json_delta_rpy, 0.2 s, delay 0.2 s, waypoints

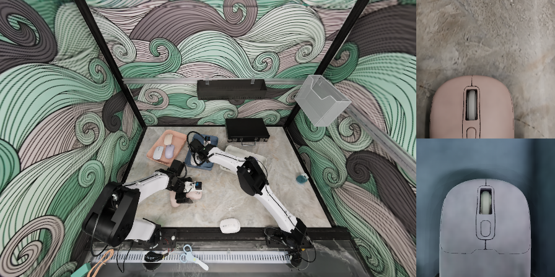R 449 64 35, 60 -12 -79, -16 -99 2, 56. L 193 148 34, -4 -51 -86, -100 4 2, 82. Camera -60 56 796, 65 0 -76, 0 -100 0

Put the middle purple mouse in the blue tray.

{"right": {"position": {"x": 0.6, "y": 3.8, "z": -5.5}, "rotation": {"roll": 0.7, "pitch": -0.7, "yaw": 0.2}, "grip": 0.52}, "left": {"position": {"x": 7.8, "y": 1.6, "z": -13.5}, "rotation": {"roll": 1.1, "pitch": -0.9, "yaw": 1.6}, "grip": 0.84}}
